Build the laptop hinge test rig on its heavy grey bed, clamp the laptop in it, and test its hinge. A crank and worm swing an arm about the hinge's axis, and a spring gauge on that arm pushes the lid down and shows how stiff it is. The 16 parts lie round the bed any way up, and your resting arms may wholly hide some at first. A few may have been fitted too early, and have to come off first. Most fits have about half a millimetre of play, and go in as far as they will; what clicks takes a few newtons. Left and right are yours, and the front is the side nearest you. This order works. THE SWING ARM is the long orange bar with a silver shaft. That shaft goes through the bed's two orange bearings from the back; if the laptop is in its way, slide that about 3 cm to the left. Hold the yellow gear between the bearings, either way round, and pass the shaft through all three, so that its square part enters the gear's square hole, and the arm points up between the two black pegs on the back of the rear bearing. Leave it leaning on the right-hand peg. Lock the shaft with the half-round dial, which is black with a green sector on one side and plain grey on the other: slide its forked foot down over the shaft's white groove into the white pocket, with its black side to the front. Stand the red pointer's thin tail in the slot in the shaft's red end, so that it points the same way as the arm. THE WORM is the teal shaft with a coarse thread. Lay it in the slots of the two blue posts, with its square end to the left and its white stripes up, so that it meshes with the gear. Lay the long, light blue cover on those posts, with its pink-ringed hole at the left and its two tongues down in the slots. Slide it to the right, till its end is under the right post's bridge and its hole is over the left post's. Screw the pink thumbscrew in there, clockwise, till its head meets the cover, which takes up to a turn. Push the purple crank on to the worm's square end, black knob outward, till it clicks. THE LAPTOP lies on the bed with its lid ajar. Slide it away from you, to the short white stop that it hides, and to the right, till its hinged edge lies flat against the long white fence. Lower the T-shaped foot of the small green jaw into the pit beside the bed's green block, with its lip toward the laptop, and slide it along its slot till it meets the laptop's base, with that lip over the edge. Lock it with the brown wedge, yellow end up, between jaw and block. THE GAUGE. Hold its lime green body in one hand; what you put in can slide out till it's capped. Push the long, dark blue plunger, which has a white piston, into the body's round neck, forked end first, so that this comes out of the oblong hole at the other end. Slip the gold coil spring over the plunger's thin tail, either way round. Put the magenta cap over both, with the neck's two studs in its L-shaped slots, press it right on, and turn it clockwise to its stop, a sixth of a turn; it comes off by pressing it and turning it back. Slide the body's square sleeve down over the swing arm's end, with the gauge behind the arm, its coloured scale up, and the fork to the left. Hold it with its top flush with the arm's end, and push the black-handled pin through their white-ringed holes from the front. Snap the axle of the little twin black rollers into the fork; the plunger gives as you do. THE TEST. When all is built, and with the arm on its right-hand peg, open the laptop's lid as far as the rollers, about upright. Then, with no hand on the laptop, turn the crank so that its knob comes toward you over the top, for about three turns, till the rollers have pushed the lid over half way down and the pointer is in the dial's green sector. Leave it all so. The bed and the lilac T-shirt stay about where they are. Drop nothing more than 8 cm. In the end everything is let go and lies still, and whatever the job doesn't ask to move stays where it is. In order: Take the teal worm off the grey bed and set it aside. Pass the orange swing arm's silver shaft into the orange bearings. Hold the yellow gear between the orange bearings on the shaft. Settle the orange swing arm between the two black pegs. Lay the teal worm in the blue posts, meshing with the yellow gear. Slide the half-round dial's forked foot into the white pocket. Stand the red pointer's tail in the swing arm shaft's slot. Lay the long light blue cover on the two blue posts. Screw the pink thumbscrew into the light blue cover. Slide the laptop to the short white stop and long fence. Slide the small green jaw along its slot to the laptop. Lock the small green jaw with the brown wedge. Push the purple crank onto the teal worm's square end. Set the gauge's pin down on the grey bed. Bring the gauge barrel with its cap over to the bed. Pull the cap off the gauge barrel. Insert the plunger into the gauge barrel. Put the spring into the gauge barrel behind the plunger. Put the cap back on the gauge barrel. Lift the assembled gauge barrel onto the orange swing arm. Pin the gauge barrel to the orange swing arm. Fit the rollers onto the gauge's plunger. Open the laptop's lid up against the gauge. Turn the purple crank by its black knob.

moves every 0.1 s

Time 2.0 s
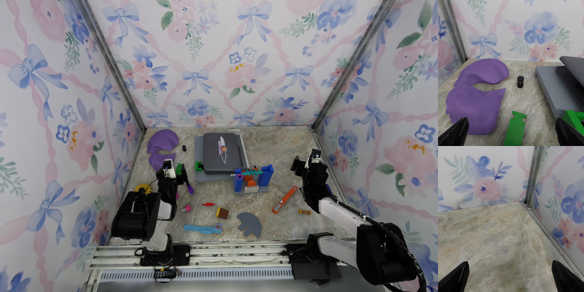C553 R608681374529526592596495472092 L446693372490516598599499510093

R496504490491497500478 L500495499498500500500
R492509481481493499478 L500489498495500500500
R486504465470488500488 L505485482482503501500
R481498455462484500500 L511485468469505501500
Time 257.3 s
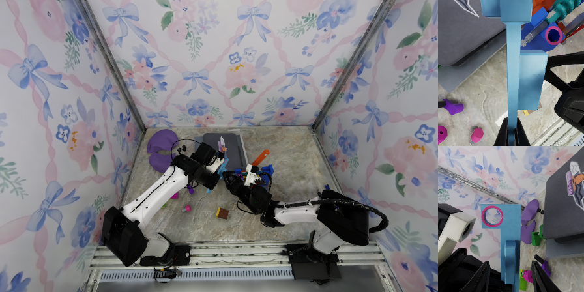C553 R509673348437501577535590527047 L498679343535590526580485442007

hold
hold
hold
hold
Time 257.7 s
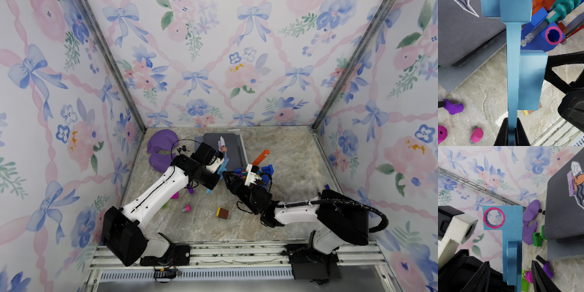C553 R509672349437500577534590527047 L498679343535590526580485442007

R498501503
R496502505
R496502505
R496501504
R496500504
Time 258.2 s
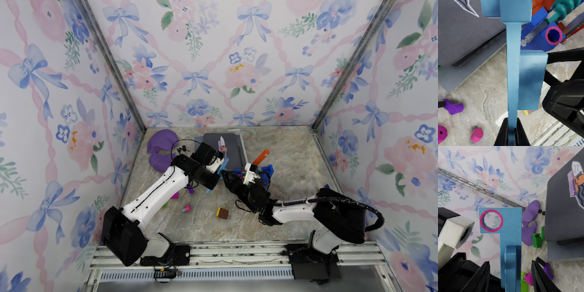C553 R508672350437500578534590527047 L498679343535590526580485442007

R495500506
R495501506
R496503504
R498502502
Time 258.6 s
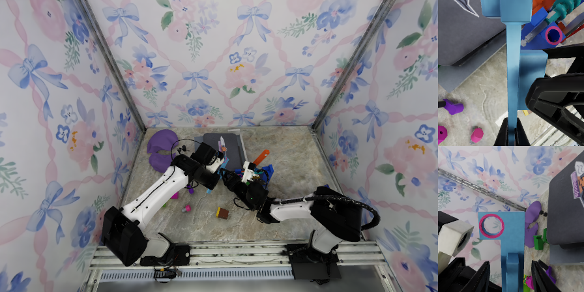C553 R506672352437500578533590527047 L498679343535590526580485442007

R499502500
hold
hold
R500501500500500499460
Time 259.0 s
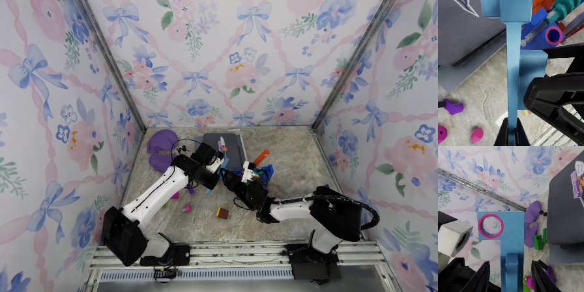C553 R506672352437500578533590527037 L498679343535590526580485442007

R500502500500500499460
R500502500500500499474
R500500499500499500489
R499500499500499500489
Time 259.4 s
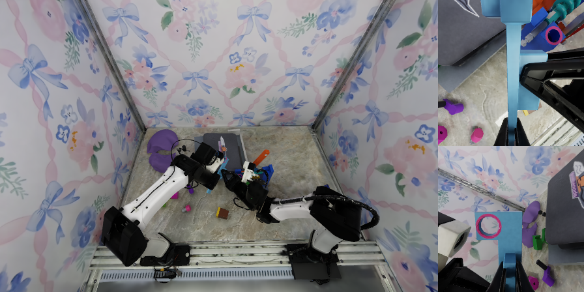C553 R506673352437501578534590527012 L498679343535590526580485442007

R500500500500500500489
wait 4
L500500500500500499514
L500500500500500499514
L501500500500500499512
hold
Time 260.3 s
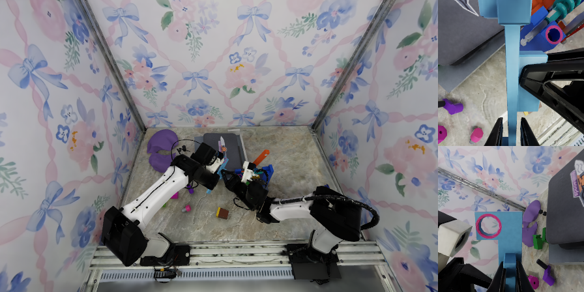C553 R506673352437501577534590527012 L498679342535590525580485442019

hold
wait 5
L498496499
L495494499
L494489497
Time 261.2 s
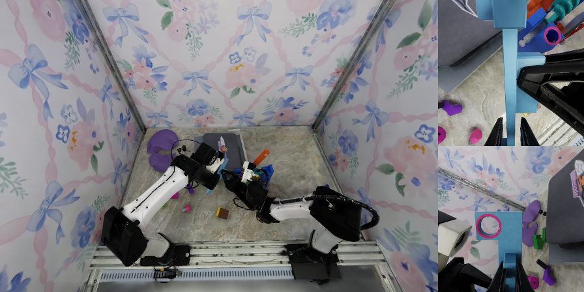C553 R506673352437501577534590527012 L498679342536590525580485442019

L492484496
L493478493502501499500
L494473492504501498500
R502499500501499490490 L499472487509503493500
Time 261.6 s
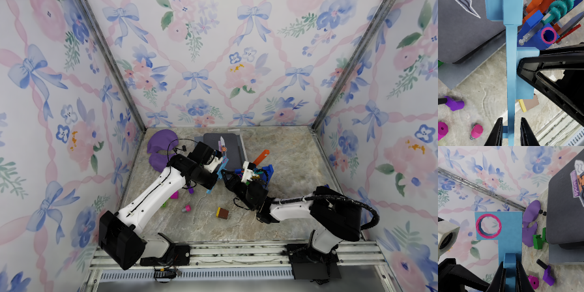C553 R506673352437501577534590527012 L497675341537589527580484442019

R504498500502498481490 L503472484512505490500
R507490501504496472490 L509474480517506485500
R509479500506494468490 L515477479520508481500
R509478499507492467490 L519479480522508478500
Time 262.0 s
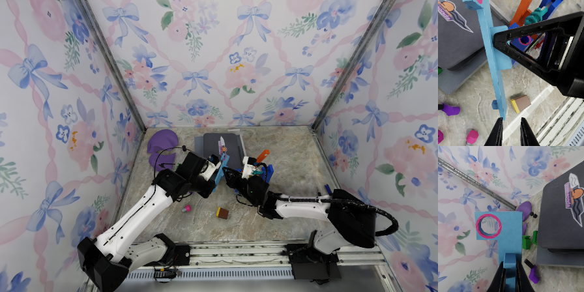C553 R508668354437511577552580531012 L498669333550578537574484435019

R509485497506490465490 L520476483523508475500
R510495496504489463490 L522474484523508473500
R511499495503488462490 L523471485524508472500
R512498494503486460490 L525473485525507471500
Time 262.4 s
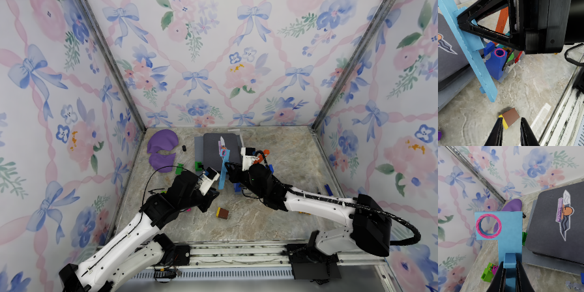C553 R511662355437526573571558540012 L502668324569556546564483425020

R514498493503484458490 L525474486527505470500
R518499492503479453490 L521492497525494476500
R523502491502474449490 L515505510523482481500
R525506490500469448490 L509512522518474488500
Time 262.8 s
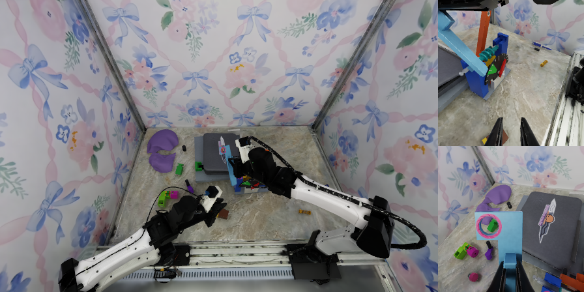C553 R515656357440546566580525555012 L509676317578535551558489419020

R525514488498466447490 L504514530514468493500
R525525486494462447490 L500505532513469495500
R526530483490459449490 L499502529512471495500
R528529484488456454490 L496499524511476495500
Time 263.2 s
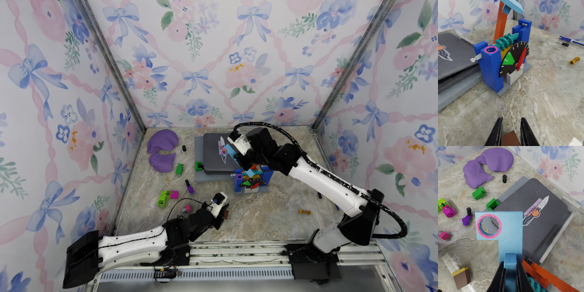C553 R520655360449571549562491578012 L511688322563535569574500433020

R528527483486454459490 L497497519510480495500
R527530482484455466490 L497490515508485494500
R525532480483456472490 L497486511506489493500
R524537479481459478490 L497484509504492493500
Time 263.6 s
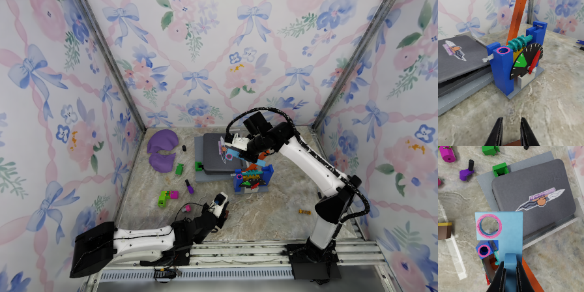C553 R526661364461588526525483595012 L511689325555531577581503441020

R521538480481462483490 L498487507503494495500
R519539480482468488490 L498491505502496496500
R516539479482473491490 L498492504502496497500
R511534479485481494490 L499493503502497497500
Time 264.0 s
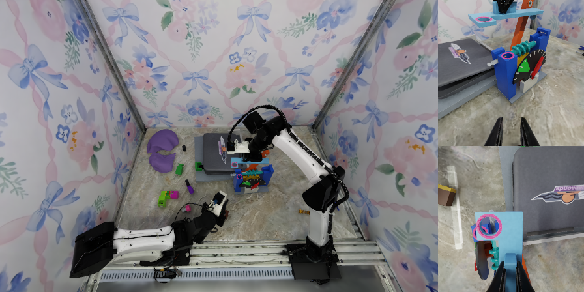C553 R531671365468594507497492600012 L510687326554528580583501444020

R506529480489487497490 L500495502
R504524480490491498490 L500497501
R504520482491494499490
R502509484494496501490
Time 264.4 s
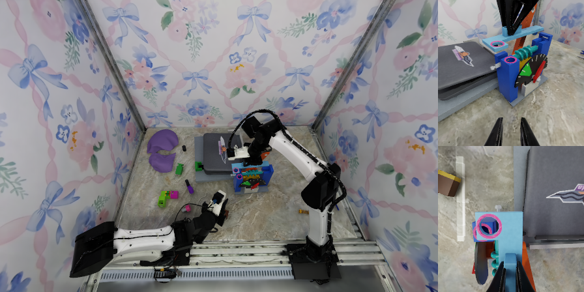C553 R532678364471596500490497599012 L510686326553526581584501445020

R503505485494497501490
R503501485494498501490
R503497485494498501490
R504497484494498500490
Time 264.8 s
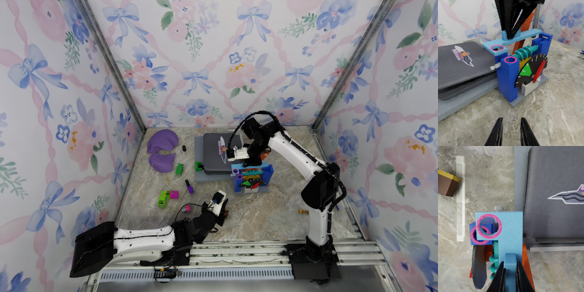C553 R532680364470595500489497599012 L510686326553526581584501445020

R504497484494499500490
R504498485494499500490
R504498487495499500490
R504498490497499500490
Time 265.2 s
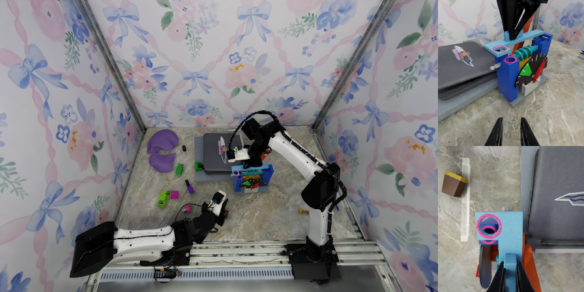C553 R532680361470595496488501599012 L510686326553526581584501445020

R503498494
R502499498
R500500500
hold
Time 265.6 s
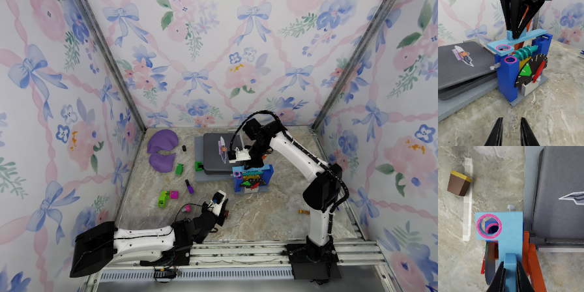C553 R533679360470595494487502599012 L510686326553526581584501445020

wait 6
R499503500500501499490
R499506498501501498490
R499506498
R500504501
R499501503503501499490
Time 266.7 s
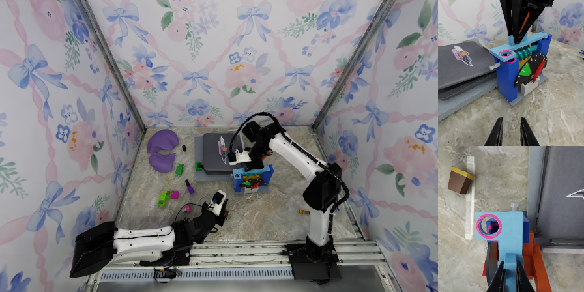C553 R534682359471595493488504599012 L510686326553526581583501445020

R499499503503501499490
R499499503
R499498502
R499498502
R499498502
R499498502
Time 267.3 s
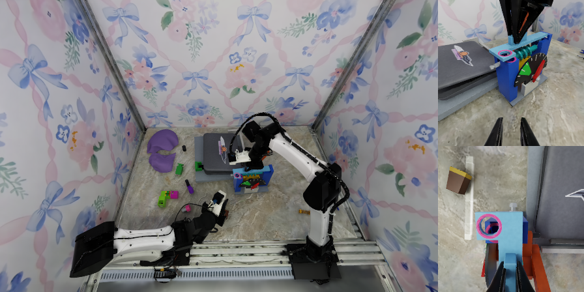C553 R534682359471596493488503599012 L510686326553526581583501445020

R499498502
R499498501
R499498501
R499498501
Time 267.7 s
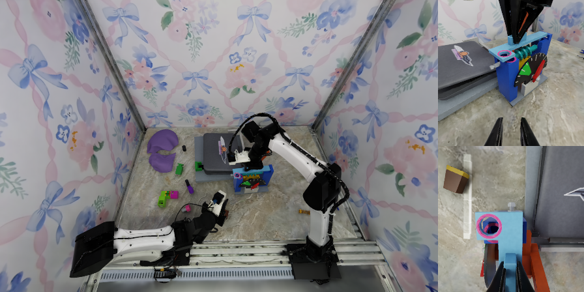C553 R534682359472596495489502599012 L510686326553526581583501445020

R500498501
hold
R500501500
R499504500
R500507500
R500511499
